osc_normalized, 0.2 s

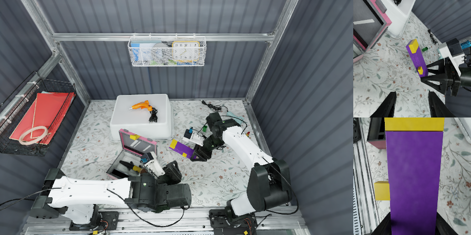R 235 -143 151, -6 59 -80, 91 -30 -29, 48. L 140 -35 239, 82 -20 -54, 22 -75 62, 43. Camera -133 -60 867, 64 0 -77, -2 -100 -1

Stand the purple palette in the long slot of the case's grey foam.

[-0.016, 0.004, 0.017, 0.011, 0.013, -0.017, 0.08, 0.100, -0.063, -0.077, -0.139, -0.022, 0.012, 0.03]
